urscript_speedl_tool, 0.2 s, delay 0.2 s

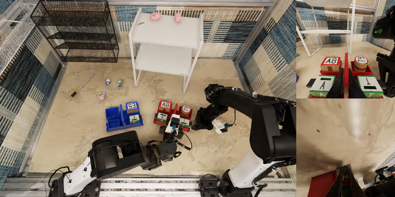R 227 714 264, -35 92 -20, -26 -29 -92, 13. L 114 648 291, 27 2 96, 96 0 -27, 8. Camera 744, -1 86 52, 100 1 0

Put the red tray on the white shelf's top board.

speedl(in_tool([-0.010, -0.019, -0.007, 0.62, -0.01, -0.22]), a=5) # right
rq_move(253) # right
speedl(in_tool([-0.002, -0.005, 0.019, 0.04, -0.01, 0.02]), a=5) # left
rq_move(255) # left
